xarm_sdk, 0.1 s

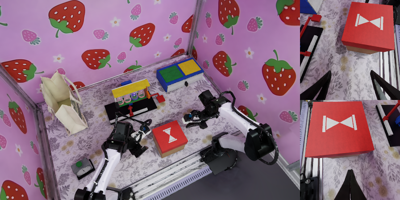R 162 -197 115, 13 64 -76, 99 -15 4, 0. L 187 74 134, 13 -62 -77, -99 -16 -4, 90. Camera -185 196 1096, 50 -24 -83, -43 -90 -1
right.set_servo_cartesian([161.7, -197.4, 114.7, 176.8, -40.7, 83.5])
right.set_gripper_position(0)
left.set_servo_cartesian([187.4, 74.1, 133.9, -177.4, -39.4, -82.6])
left.set_gripper_position(810)

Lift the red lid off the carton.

right.set_servo_cartesian([152.8, -184.3, 117.9, 179.5, -42.0, 86.2])
left.set_servo_cartesian([174.7, 51.7, 131.7, -178.5, -38.9, -87.8])
left.set_gripper_position(809)
